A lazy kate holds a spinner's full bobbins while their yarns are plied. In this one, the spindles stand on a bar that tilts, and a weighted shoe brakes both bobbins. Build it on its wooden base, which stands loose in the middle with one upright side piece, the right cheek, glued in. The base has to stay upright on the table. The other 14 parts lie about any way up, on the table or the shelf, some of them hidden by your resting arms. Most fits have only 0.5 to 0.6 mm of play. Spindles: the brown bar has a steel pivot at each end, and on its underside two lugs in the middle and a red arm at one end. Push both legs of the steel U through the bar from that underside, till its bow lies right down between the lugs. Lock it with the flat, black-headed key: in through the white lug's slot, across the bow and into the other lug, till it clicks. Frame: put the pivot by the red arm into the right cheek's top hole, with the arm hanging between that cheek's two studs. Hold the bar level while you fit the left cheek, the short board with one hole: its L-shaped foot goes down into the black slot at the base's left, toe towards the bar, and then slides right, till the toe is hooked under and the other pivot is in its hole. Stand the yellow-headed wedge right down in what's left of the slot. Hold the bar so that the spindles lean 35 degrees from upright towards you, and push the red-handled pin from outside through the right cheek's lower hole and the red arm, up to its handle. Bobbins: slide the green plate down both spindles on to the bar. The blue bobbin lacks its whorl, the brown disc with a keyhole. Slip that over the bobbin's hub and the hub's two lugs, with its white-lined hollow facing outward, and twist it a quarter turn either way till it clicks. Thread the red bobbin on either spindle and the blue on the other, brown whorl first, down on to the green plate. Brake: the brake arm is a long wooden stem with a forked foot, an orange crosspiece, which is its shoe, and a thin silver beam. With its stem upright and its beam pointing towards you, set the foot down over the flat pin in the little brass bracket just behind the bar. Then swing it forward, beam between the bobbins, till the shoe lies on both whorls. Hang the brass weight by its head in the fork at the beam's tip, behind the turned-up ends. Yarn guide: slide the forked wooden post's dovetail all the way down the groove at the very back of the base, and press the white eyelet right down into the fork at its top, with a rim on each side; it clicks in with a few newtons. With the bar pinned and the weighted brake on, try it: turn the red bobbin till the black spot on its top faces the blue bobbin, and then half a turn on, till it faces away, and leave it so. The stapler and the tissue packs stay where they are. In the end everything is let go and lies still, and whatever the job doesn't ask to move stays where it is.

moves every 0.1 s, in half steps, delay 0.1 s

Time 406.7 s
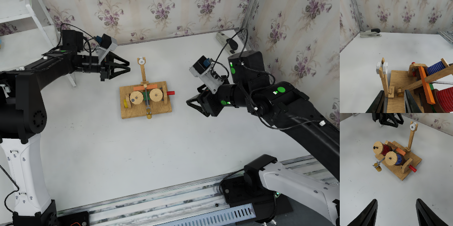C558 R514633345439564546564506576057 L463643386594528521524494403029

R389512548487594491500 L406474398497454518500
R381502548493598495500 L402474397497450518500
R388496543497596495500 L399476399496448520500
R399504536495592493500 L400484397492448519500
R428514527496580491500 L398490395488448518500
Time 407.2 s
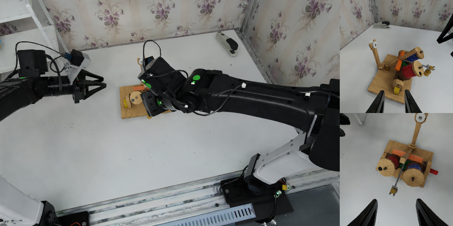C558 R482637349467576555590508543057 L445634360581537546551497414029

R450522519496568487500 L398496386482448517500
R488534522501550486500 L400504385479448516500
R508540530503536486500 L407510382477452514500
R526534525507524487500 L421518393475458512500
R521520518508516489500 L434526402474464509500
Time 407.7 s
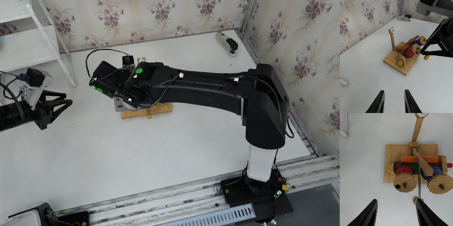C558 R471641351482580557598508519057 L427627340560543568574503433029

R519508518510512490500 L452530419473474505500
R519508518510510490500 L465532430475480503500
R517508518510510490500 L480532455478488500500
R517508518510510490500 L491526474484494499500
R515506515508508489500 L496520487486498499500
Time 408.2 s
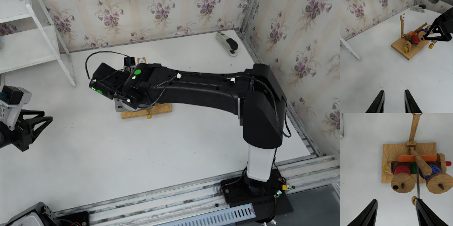C558 R472642352485580558598507516057 L419627327546550573584502445029

R512504512507506493500 L495518495488498500500
R507498507505504497500 L493514497490498500500
R503496505 L492512498492496500500
L492508500494498499500
L493502503
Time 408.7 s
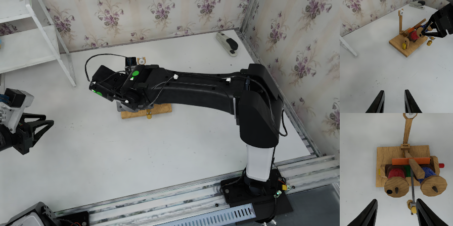C558 R474643353490578561599503513057 L419629325546553571584500445029

L495500503
L498498502
hold
L500494500
L500496500
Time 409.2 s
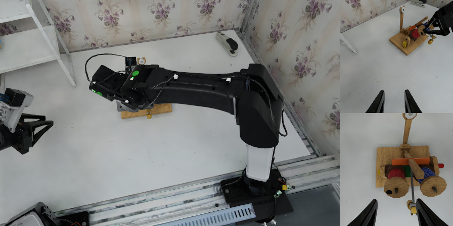C558 R474643354490578561599503513057 L418630326546554570584498446029

L502496500
hold
hold
R497508507
R497516514500502502500
R495518513
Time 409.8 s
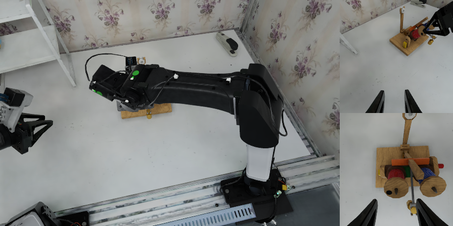C558 R474643354490578561599503512057 L418629326546554571584499446029

R493522513
R492526511
R494528509
R494530509
R497532507
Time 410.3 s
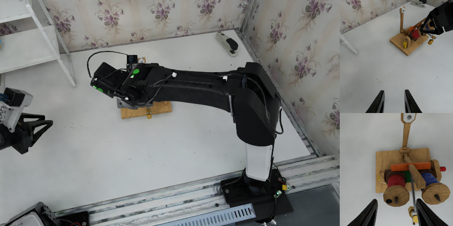C558 R473644357490577562599505510057 L418629326546554571584499446029

R497536507496496497500
R497534504497496495500
R498530500497494495500
R497526495496494497500
R499522494496494497500
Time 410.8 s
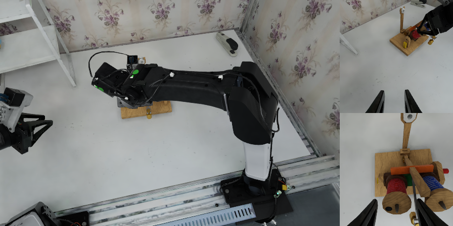C558 R473646359490577563599505509057 L418629326546554571584499446029

R499520494496494497500
R501520494496494497500
R501516494496496497500
R499508496
hold
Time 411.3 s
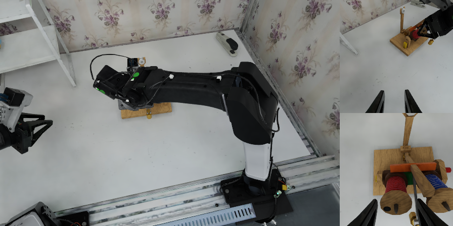C558 R473649359490578561599504511057 L418629326546554571584499446029

hold
hold
hold
R500500500500500500495
R500500500500500500495
R500500500500500500493
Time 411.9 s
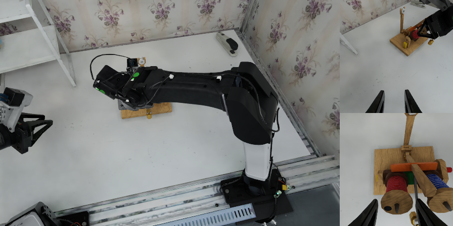C558 R473649358490578561599504512055 L418629326546553571584499446029

R500500500500500500493
R500500500500500500493
R500500500500500500493
R500500500500500500493
R500500502500500500493
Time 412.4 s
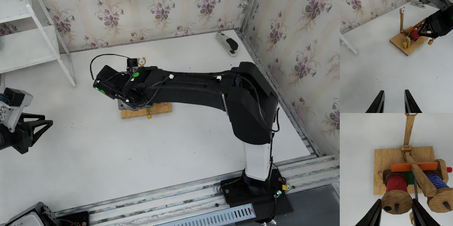C558 R473649358490578561599504512044 L418629326546553571584499446029

R500500500500500500495
R500500500500500500495
R500500500500500500506
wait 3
R500500500502486488500
R498500502505472476500
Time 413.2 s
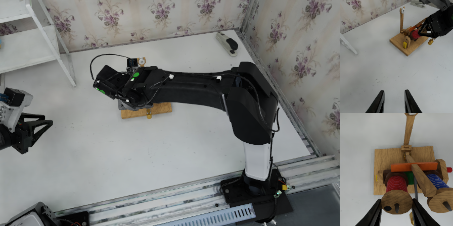C558 R473649358490578561599504512044 L418629326546554571584499446029

R498500500506458467500
R498500500508450459500
R498500500509442453500
R498502500510436447500
R498502500511430443500
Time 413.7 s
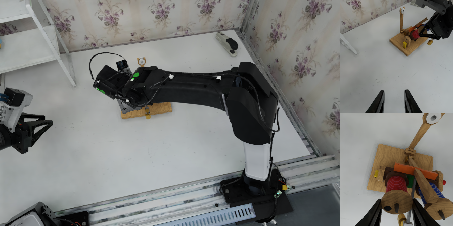C558 R473649358489578561591483537044 L418629326546554571584499446029

R496502499512426439500
R496502499513422435500
R498502500513418433500
R496502499513416431500
R496502497513416431500
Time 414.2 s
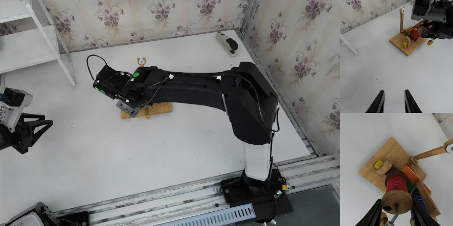C558 R473649358489578561549451572044 L418629326546554571584499446029

R498502498513414431500
R498504498514414429500
R498504498514414429500
R498504498513416431500
R498504498513416433500
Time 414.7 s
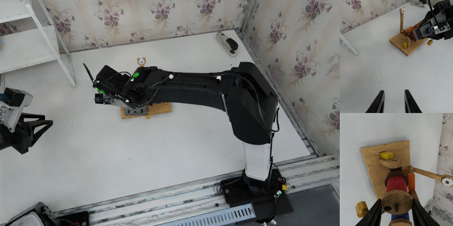C558 R474649358489578561493438578044 L418629326546554571584499446029

R498504498515418434500
R498504498515422436500
R498504498514424440500
R500504498511428443500
R500504498513432445500
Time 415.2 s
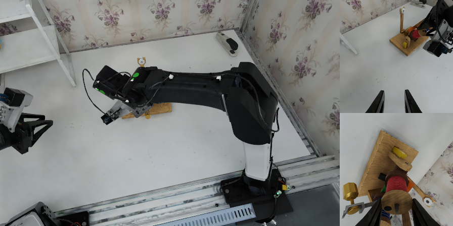C558 R474649358489578561433449554044 L418629326546554571584499446029

R500504498512438449500
R500504498509442453500
R500504498506460467500
R500504498504474480500
R500504498502486490500
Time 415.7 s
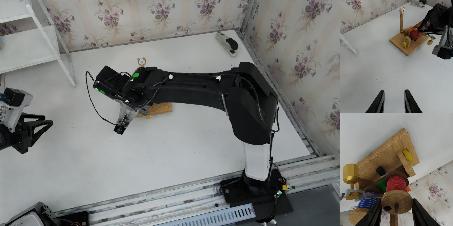C558 R474649358489579561411465529044 L418629326546553571584499446029

R500504498501492494500
R500504498
hold
hold
R500504498
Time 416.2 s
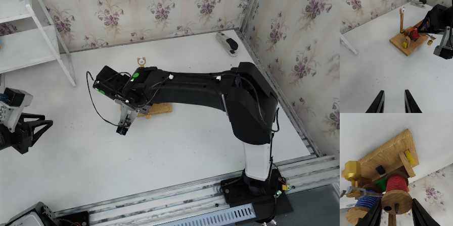C558 R474649358489578561409468525044 L418629326546553571584499446029

hold
hold
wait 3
R500502498500500500514
R500502498500500500514
R500502498500502500510
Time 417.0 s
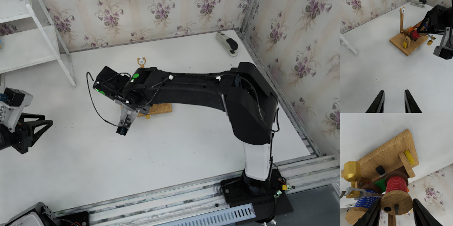C558 R474649358489578561409468524052 L418629326546553571584499446029

hold
hold
hold
hold
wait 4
R498494502
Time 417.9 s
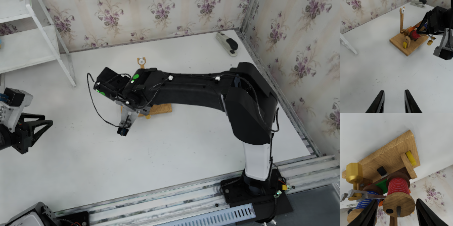C558 R475650358489579561409468525057 L418629326546553571584499446029

R498494502
R498494502
hold
hold
R502488490
R502478480
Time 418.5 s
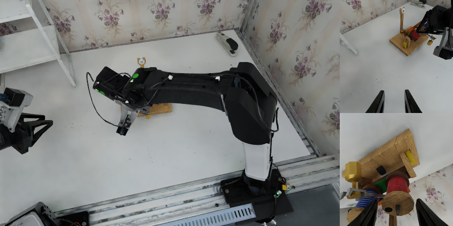C558 R475649358490578561409468526057 L418629326546553571584499446029

R503468472499504506500
R502460468500510512500
R503460472497524524500
R506458479495538536500
R505458487495552548500
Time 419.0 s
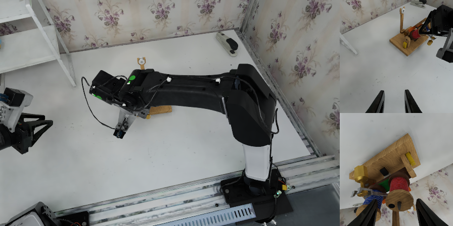C558 R475648354491579560413464534057 L418629326546553571584499446029

R504460491493562558500
R502462490492568562500
R500464490492572564500
R498464491493572566500
R498466491493574568500
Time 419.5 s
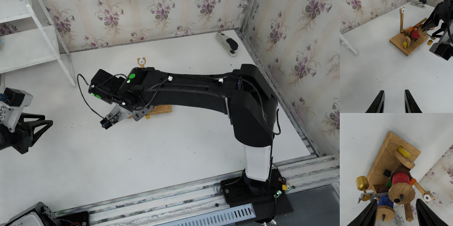C558 R475646353492579561448445565057 L418629326546553571584499446029

R500470492491574568500
R501468494491574568500
R499466494493574568500
R499464494493574568500
R497462493493576570500
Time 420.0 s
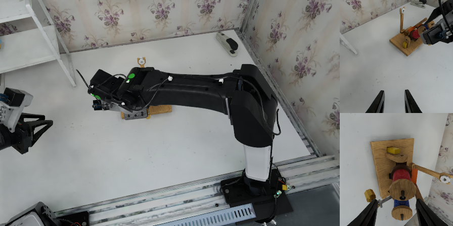C558 R475646353493579560502440580057 L418629326546553571584499446029

R497462493493576570500
R497464493493576570500
R499466494493574570500
R499466494493574568500
R499466494493574568500
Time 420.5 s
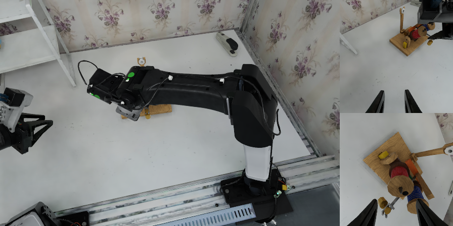C558 R474645352493580560552451570057 L418629326546553571584499446029

R499464494493576570500
R499464494493576570500
R500464492493576570500
R500462492495574570500
R500462492495574570500
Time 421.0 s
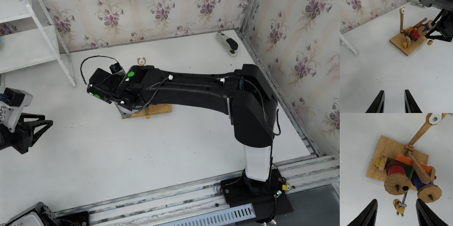C558 R474645352494580560590479538057 L418629326546553571584499446029

R500462492495574570500
R501466494493574568500
R503468496494572564500
R503470496495564558500
R501470496496556554500
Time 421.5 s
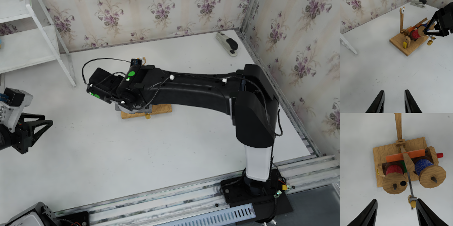C558 R474643352493580560598516490057 L418629326546553571584499446029

R500484508498542540500
R501496518500530531500
R499494516502518521500
R502496513501510515500
R505498507500504508500
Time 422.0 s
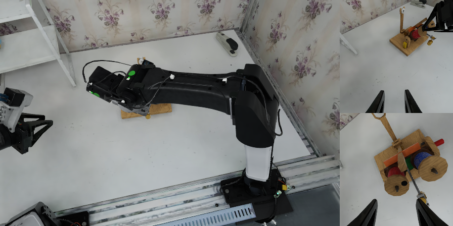C558 R473643353491579560591531473057 L418629326546553571584499446029

R505498505501502506500
R506498503
R506496503
R506492501
R504488501
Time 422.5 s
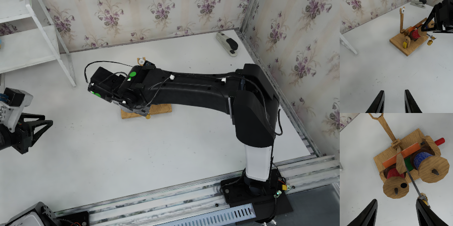C558 R473644354492579561590532471057 L418629326546553571584499446029

R500488500
R500492500
hold
R500504498
hold
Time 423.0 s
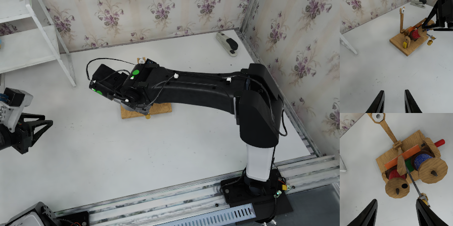C558 R473642354489578561590534472057 L418629326546553571584499446029

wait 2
R499512506499494494500
R499518514500490492500
R499518514500490492500
R497522516499492494500
R491522513501494496500
R491526513501494496500
R491528513501496494500
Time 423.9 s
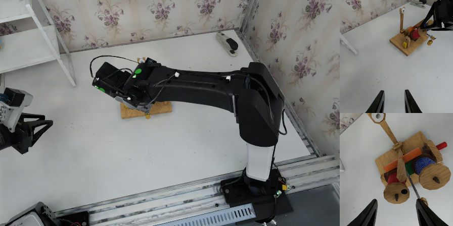C558 R474644357489579561591533474057 L418629326546553571584499446029

R491530515499496494500
R491532515499496494500
R491534513499496494500
R494530509499498494500
R495528505499498494500
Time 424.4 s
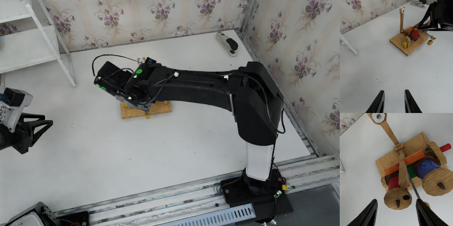C558 R473645358488578561591534475057 L418629326546553571584499446029

R495526505499498494500
R495526503497498493500
R495526503498498491500
R498522502497498493500
R498510502
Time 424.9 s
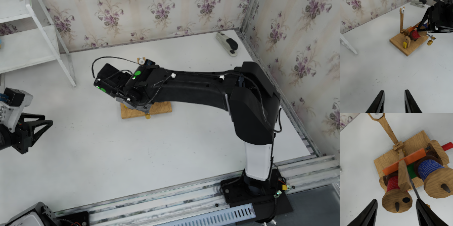C558 R473648359489579560591532475057 L418629326546553571584499446029

R498496502
R498494502
R498494502
R498494502
R498494502
R498494502
R498494500
R498496500
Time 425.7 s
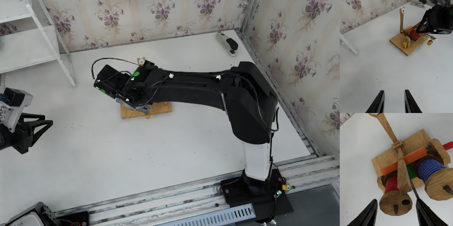C558 R473649359490579560592531475057 L418629326546553571584499446029

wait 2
R500498500500500500495
R500498500500500500495
R500498500500500500493
R502500498500500500493
R502502498500500500493
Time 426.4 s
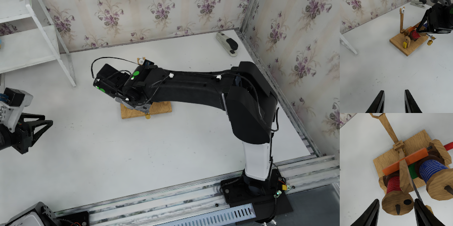C558 R473648359489579560592531475049 L418629326546553571584499446029

R502502498500500500493
R502500498500500500493
R500500500502500500493
R500500500502500500495
R500500500502500500495
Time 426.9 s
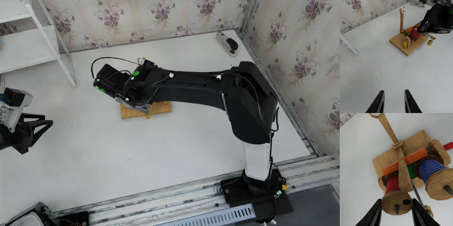C558 R473649359490579560592531475044 L418629326546553571584499446029

R500500500500500500506
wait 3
R500500500504484489500
R498500500507470477500
R498500500509454465500
R498500500508444457500
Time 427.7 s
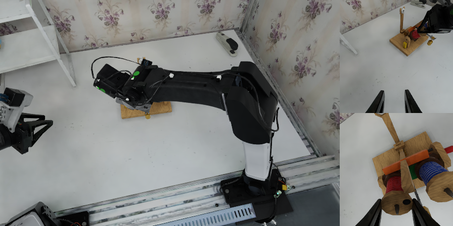C558 R473649359490579560596524485044 L418629326546553571584499446029

R498500500512436449500
R496500499513430445500
R496500499514424440500
R496500499514420438500
R496500499515416434500
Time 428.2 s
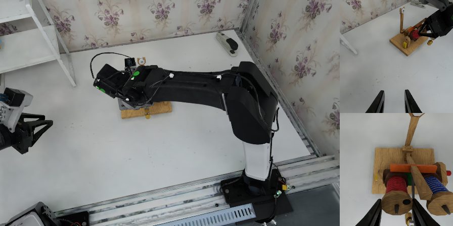C558 R473649359489579560598496522044 L418629326546553571584499446029

R496502499515414432500
R496502497516412430500
R498502498516410428500
R498502498516408426500
R498502500516408426500
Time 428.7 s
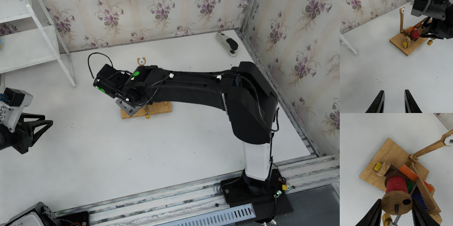C558 R473649358489579561559456568044 L418629326546553571584499446029

R498502500517408424500
R500504500516408426500
R500504498516408426500
R500504498516408426500
R500504498516410428500
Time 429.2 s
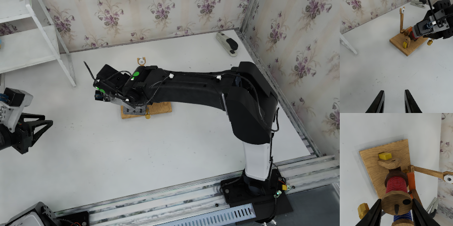C558 R474649358489579561500439579044 L418629326546553571584499446029

R500504498516414430500
R500504498515418434500
R500504498515420436500
R502502498514424440500
R502502498511428441500
